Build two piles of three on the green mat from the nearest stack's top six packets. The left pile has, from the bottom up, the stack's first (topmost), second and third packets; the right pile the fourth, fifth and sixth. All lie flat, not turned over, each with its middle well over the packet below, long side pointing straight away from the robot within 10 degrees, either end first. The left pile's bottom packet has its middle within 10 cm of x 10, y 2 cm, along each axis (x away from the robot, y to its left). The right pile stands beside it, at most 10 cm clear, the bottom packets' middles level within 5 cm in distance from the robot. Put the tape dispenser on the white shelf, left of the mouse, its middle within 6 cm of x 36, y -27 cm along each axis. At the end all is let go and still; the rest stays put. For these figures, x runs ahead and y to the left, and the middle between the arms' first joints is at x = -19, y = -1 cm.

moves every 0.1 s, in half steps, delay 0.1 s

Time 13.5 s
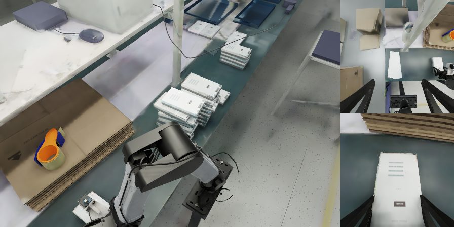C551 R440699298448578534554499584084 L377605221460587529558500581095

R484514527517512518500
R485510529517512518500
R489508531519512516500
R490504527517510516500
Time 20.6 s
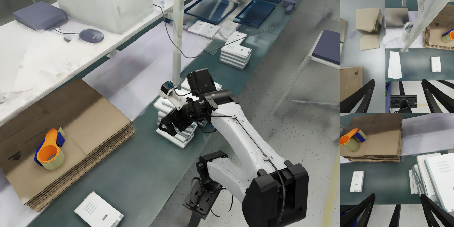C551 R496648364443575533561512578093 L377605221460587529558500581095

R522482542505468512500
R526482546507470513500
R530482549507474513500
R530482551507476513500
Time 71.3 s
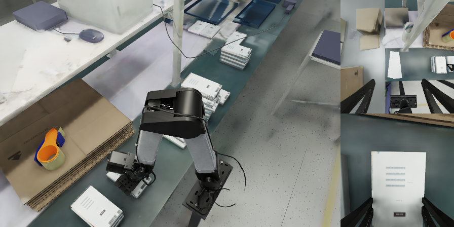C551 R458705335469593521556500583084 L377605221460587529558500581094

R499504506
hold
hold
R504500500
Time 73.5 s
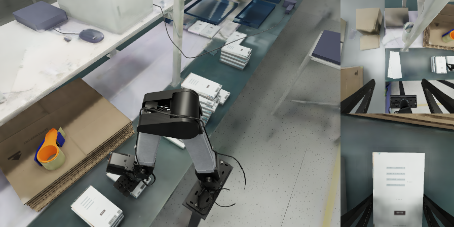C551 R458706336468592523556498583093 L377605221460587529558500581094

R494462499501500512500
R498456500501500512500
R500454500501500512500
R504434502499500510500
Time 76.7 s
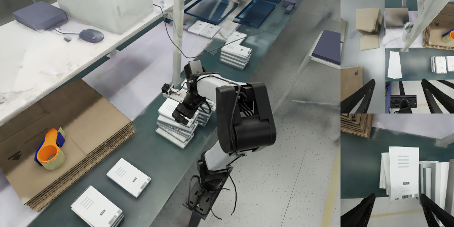C551 R510668389478592532550482584093 L377605221460587529558500581094

R494498526505492507500
R492498525505494507500
R492498525505494507500
R494498526505496507500
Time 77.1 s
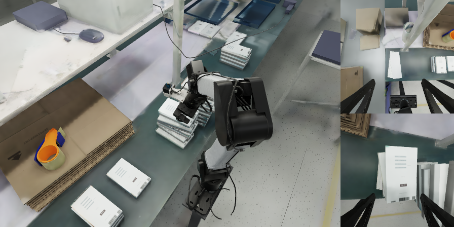C551 R511669391478592532549482585093 L377605221460587529558500581094

R494496522503496506500
R492492517505496507500
R491488515503496506500
R491488513503496506500
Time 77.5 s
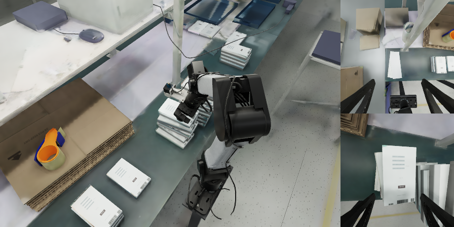C551 R511671393478592533549482585093 L377605221460587529558500581094

R491488511504496504500
R491488511504496504500
R491490509504496504500
R493494505
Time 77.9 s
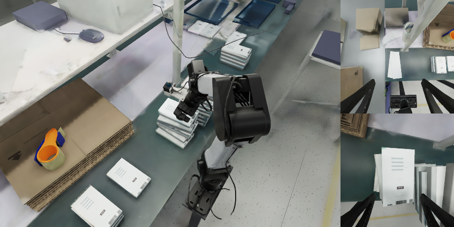C551 R511670394477591533549481585093 L377605221460587529558500581094

R496498502
hold
hold
hold
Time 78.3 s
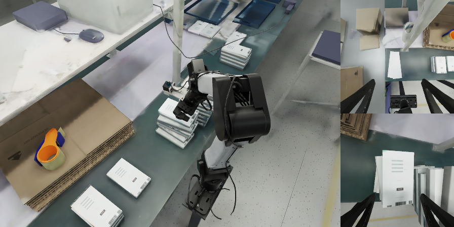C551 R510669394475591534548481586094 L377605221460587529558500581094

R491516507
R483532515
R478542518
R478542516
R487528509
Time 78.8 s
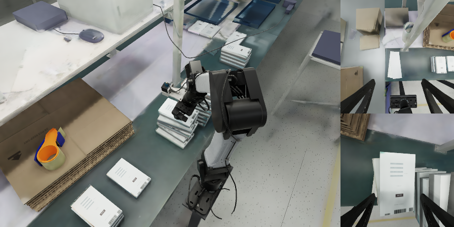C551 R508673397474591533547482586094 L377605221460587529558500581094

R495524508
R499526506
R500526500
R500526496
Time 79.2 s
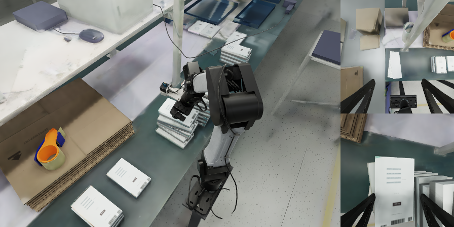C551 R507676400473590535547481586094 L377605221460587529558500581094

R503522494
R503524492494502499500
R501526490490502501500
R501526488486502503500
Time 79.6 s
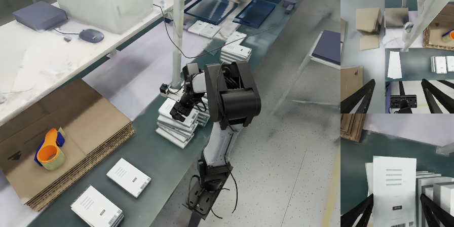C551 R506678400473590533547482586094 L377605221460587529558500581094

R497520488483500507500
R497512488483500509500
R497510486483500509500
R498508482485500507500
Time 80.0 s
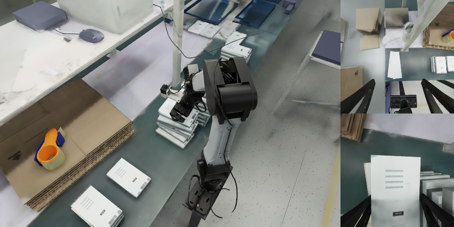C551 R506681400471591528548488587094 L377605221460587529558500581094

R498510482488500503500
R500508482490500501500
R499506484492500501500
R501506486494500499500
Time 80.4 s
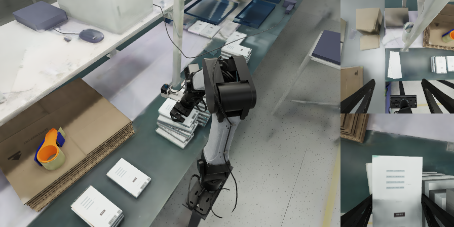C551 R506681400469591526548492587094 L377605221460587529558500581094

R501506486494500499500
R501506488
R501504490
R501504494
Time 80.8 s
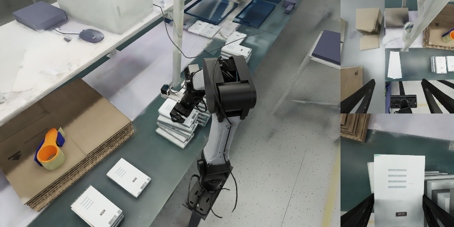C551 R506681399469592524548493588094 L377605221460587529558500581094

R500502496
hold
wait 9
R500502498500500500494
R500502498500500500494
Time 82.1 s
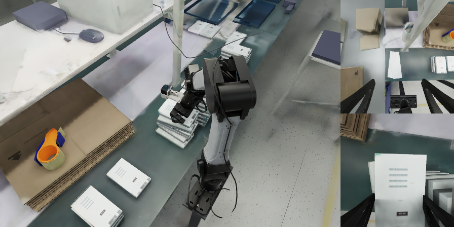C551 R506681398469592523548494588093 L377605221460587529558500581094

R500502498498500500488
R500502496498500500488
R501502494498500500488
R500502496498500500494
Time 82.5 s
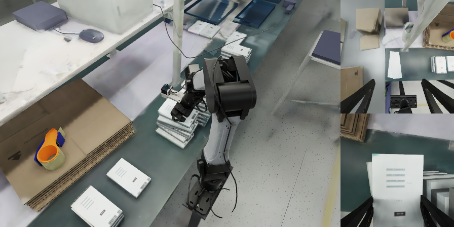C551 R506681399469592524548493587085 L377605221460587529558500581094

R500502496498500500494
R501492494498500500494
R503482490498500500504
R505468486
R506456482
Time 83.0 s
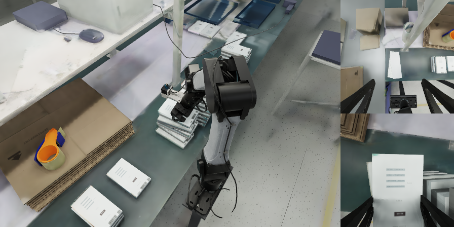C551 R506681398469592524548494587085 L377605221460587529558500581094

R503456490
R502462504506500501500
R498466522512500503500
R498466526514500503500
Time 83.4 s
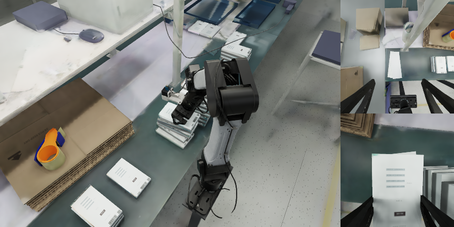C551 R507680393470594517548500588085 L377605221460587529558500581094

R498466528516500503500
R498468528516500501500
R498470528516500501500
R498478524512500501500
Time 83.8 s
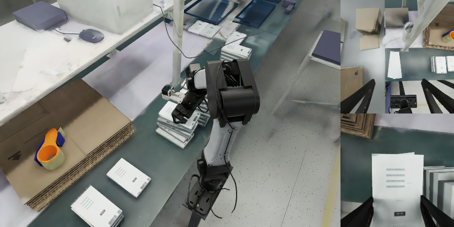C551 R507678394470593519548498588085 L377605221460587529558500581094

R498488518508500501500
R499496510
R499500506
R500500504
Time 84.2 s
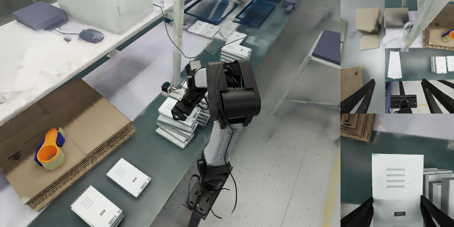C551 R507676396469592522548495587085 L377605221460587529558500581094

hold
hold
hold
hold
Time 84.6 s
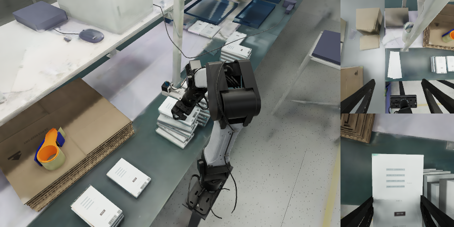C551 R507676396469592523548494587085 L377605221460587529558500581094

R487502485
R474502472
R460502452
R447506435498504500500
R444508431496508500500
R448510433496512500500
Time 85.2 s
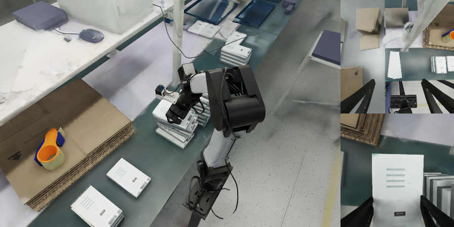C551 R500675390467591524546493589085 L377605221460587529558500581094

R449510437496514500500
R453512440498516500500
R453514440498518498500
R455516440498518498500
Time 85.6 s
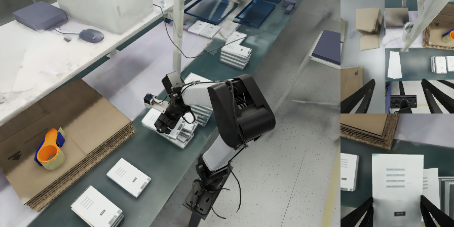C551 R490675379467591523546495589085 L377605221460587529558500581094

R457518442500518498500
R459520442500520498500
R461520442502520500500
R461522444502520500500
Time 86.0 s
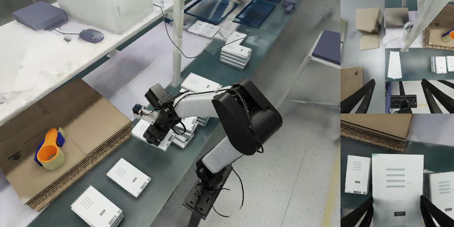C551 R481677367467592522547495588085 L377605221460587529558500581094

R461522446504522500500
R458522448504522500500
R460526448504522500500
R464532449504522498500
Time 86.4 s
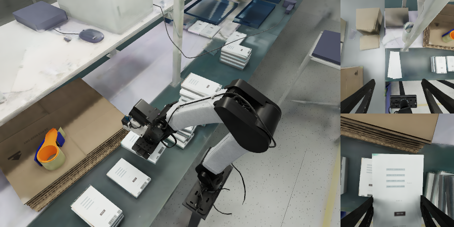C551 R472679356466591523549497587085 L377605221460587529558500581094

R466534449504522498500
R464532451506522499500
R462530452506522501500
R456528456508522501500
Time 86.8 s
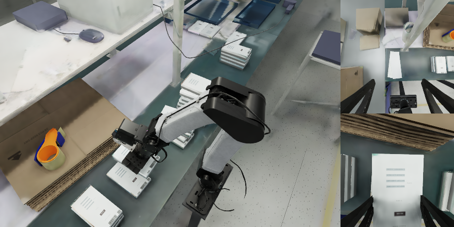C551 R466683345468592522550497586085 L377605221460587529558500581094

R453532468508520505500
R456536480510518505500
R470534493510516505500
R480534504510514505500
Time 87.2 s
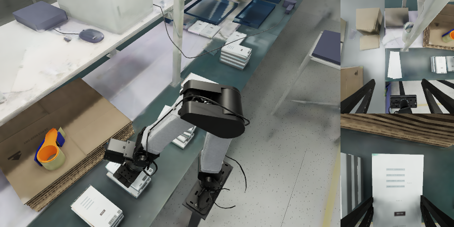C551 R460690336470593523554497584085 L377605221460587529558500581094

R485530513510512505500
R489530515510508505500
R495530516510506503500
R499526514510506501500
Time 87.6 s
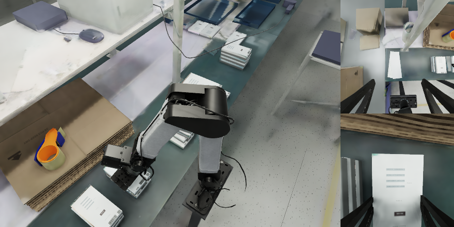C551 R457694335469592524556498583085 L377605221460587529558500581094

R507528511508504497500
R513528507507502495500
R516528503505502494500
R518530500503500492500
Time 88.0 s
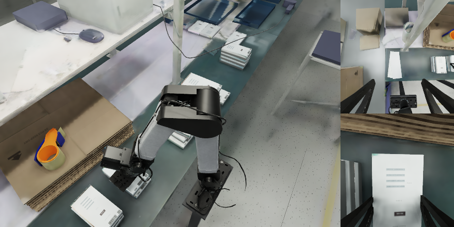C551 R456696336468592524556498583085 L377605221460587529558500581094

R518526500503500492500
R518522502505500492500
R516516503505500494500
R518516504505500494500
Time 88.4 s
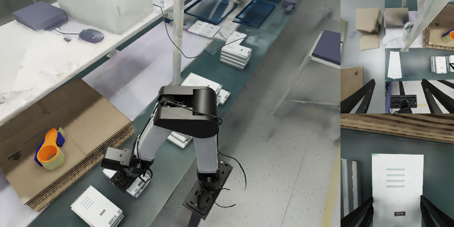C551 R456697335468592523556499583085 L377605221460587529558500581094

R518516504505500494500
R518516504505500494500
R516514503505502494500
R510508505504502496500
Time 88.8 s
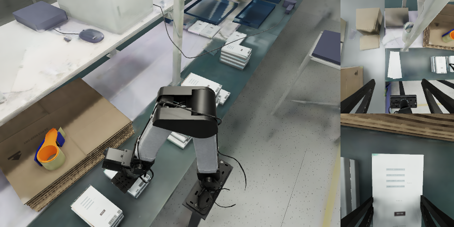C551 R457699335469592523556498583085 L377605221460587529558500581094

R504504504
R502500504
hold
hold
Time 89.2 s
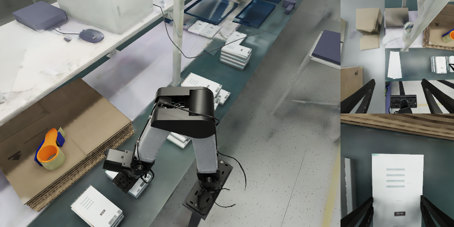C551 R458699336470592524556496583085 L377605221460587529558500581094

hold
R502500498500500498514
R500500498500500500510
R502500498500500500508
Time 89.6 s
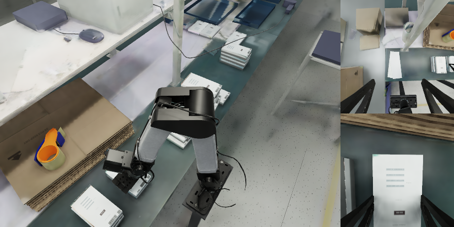C551 R458699336470592525556496583090 L377605221460587529558500581094

hold
R504502498
R504502498
R502500498
R500498500
R498490500500500502500
R494482499500500504500
R494472499499500508500
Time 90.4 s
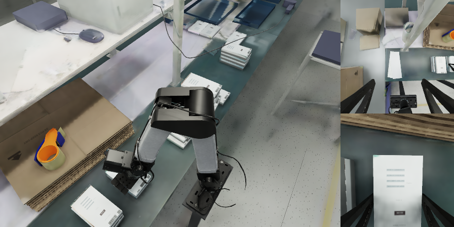C551 R457699336470592526556496582093 L377605221460587529558500581094

R494462499499500510500
R498454500501500512500
R500452500501500512500
R508438501499500508500
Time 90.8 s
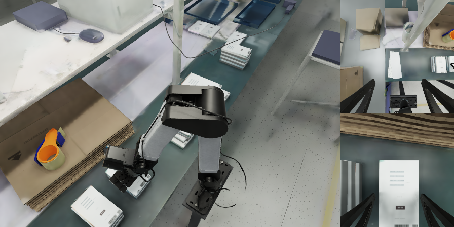C551 R456693336464590526557499582093 L377605221460587529558500581094

R512424503
R528414519
R541410534
R552428547501496492500
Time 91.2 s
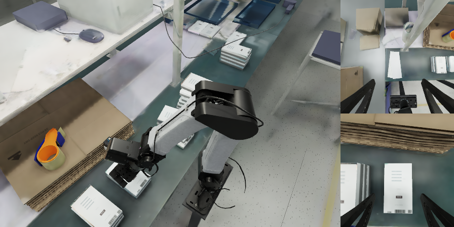C551 R458681337459587527557502582093 L377605221460587529558500581094

R560448547501490488500
R564470546501484484500
R562478546501482484500
R560484545503480486500
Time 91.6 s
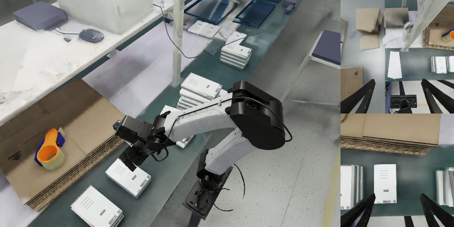C551 R467673347462588529559499581093 L377605221460587529558500581094

R560490545503478488500
R560494543503476490500
R560500543501476490500
R557500541501476490500
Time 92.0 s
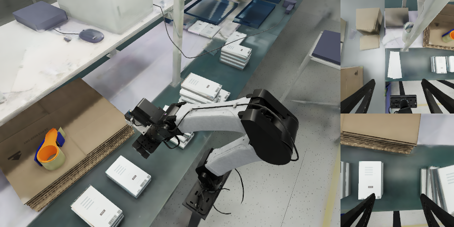C551 R477671357466589531557493582093 L377605221460587529558500581094

R555500541503474492500
R553500541503474494500
R550498543503474494500
R546498542503472494500
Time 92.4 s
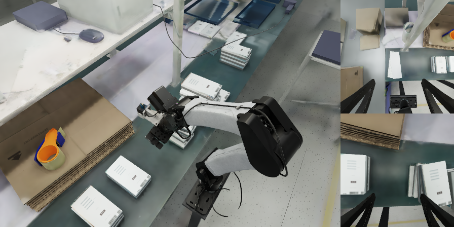C551 R486671365470590531554489584093 L377605221460587529558500581094

R546496544503472494500
R544492550504472496500
R539486556506474499500
R537484557506474501500
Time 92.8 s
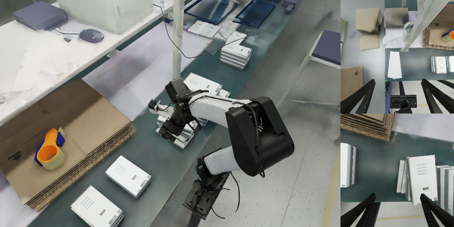C551 R498673374474592530548485586093 L377605221460587529558500581094

R535486555506474501500
R519486540506476503500
R513488535506478503500
R511490533506482505500
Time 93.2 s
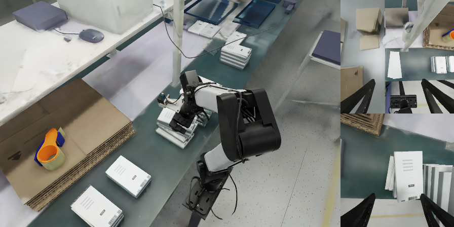C551 R506673382475592530544483588093 L377605221460587529558500581094

R513492537506486505500
R511492537506488505500
R501494532505488507500
R497494530505490508500
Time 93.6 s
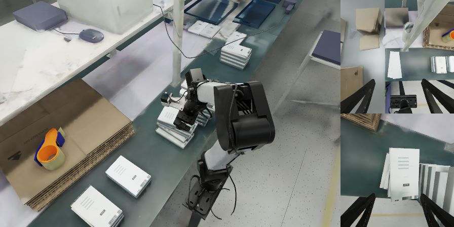C551 R510674386475592529539482590093 L377605221460587529558500581094

R496498526505492508500
R494498526505494508500
R494498526505494508500
R494498528505494508500
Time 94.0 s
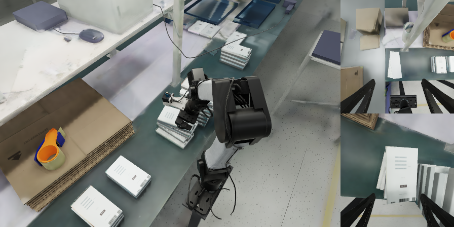C551 R510676388475592529538482591093 L377605221460587529558500581094

R494494524503496508500
R492490519503496508500
R490486517505496508500
R491486513505496508500
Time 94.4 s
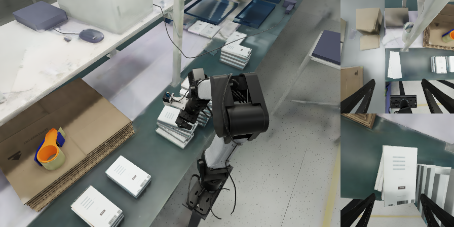C551 R511677389475592529537482591093 L377605221460587529558500581094

R491486511503496508500
R491488511503496508500
R493488509501496506500
R495494506
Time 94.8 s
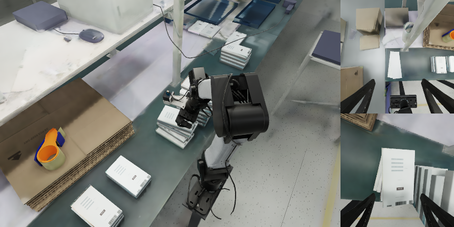C551 R510676391472591530537481591093 L377605221460587529558500581094

hold
R498502496
R501502494
R502502496
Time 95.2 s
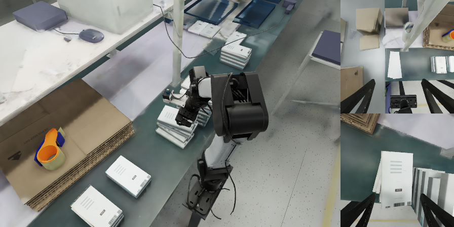C551 R510675392470590531536481591093 L377605221460587529558500581094

hold
hold
hold
hold
